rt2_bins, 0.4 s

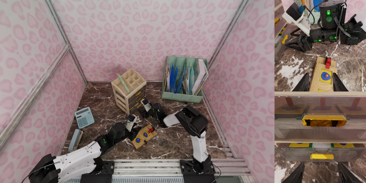R 401 26 63, 65 68 -35, 73 -69 1, 65. L 204 60 153, 58 -70 -42, -69 -69 20, 43. Camera -117 55 887, 64 1 -77, 0 -100 -1

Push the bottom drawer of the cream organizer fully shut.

0 129 129 128 128 128 128 79 128 129 126 129 129 129 138
